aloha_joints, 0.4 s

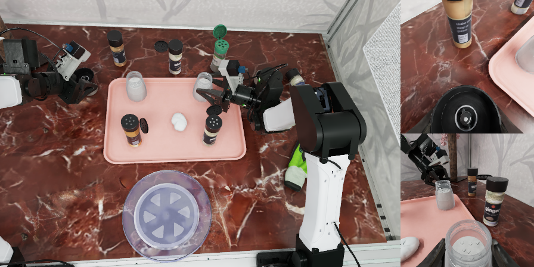R joints 6 137 64 64 -61 -7, 479 -104 59, 39 92 -7, 92 -39 0, 51. L joints 1 119 72 -3 33 33, 500 223 37, 55 -53 -64, -70 -72 -1, 52. Camera 7 -1 711, 43 -11 -89, -6 -99 10
[0.016, 2.079, 1.258, -0.045, 0.569, 0.584, 0.57, 0.108, 2.388, 1.122, 1.116, -1.060, -0.131, 0.55]

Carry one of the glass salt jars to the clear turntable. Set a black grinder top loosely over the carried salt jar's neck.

[0.012, 1.945, 1.363, -0.368, 0.623, 0.628, 0.12, 0.115, 2.161, 1.089, 0.983, -1.021, -0.116, 0.11]
